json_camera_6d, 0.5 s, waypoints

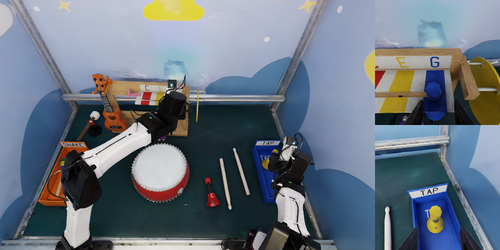R 375 123 854, 23 -34 91, 97 18 -17, 52. L -53 -93 853, 5 -48 87, 100 6 -2, 39. Camera 893, 1 -64 -77
{"right": {"position": [0.375, 0.123, 0.854], "rotation": [0.106, -0.923, -0.370, 0.968, 0.181, -0.174], "gripper": 0.052}, "left": {"position": [-0.053, -0.093, 0.853], "rotation": [0.039, -0.874, -0.484, 0.998, 0.057, -0.023], "gripper": 0.039}}

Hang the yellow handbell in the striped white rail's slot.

{"right": {"position": [0.371, 0.138, 0.869], "rotation": [0.126, -0.926, -0.357, 0.973, 0.186, -0.139], "gripper": 0.052}, "left": {"position": [-0.059, -0.088, 0.836], "rotation": [0.030, -0.874, -0.485, 0.999, 0.045, -0.018], "gripper": 0.040}}
